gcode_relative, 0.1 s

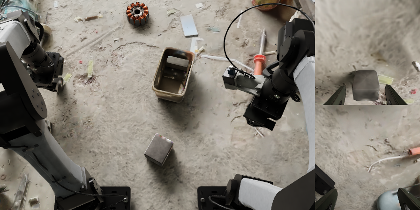R 214 -237 149, -1 0 -100, 86 -50 -1, 89. L 348 334 37, 0 0 -100, 99 -11 0, 58. Camera -2 9 724, 36 1 -93, 0 -100 -1

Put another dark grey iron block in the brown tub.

T1 G91 G1 X0.0 Y0.0 Z0.0 A0.0 B0.0 C0.0 S89.7
T2 G91 G1 X0.0 Y0.0 Z0.0 A0.0 B0.0 C0.0 S14.9
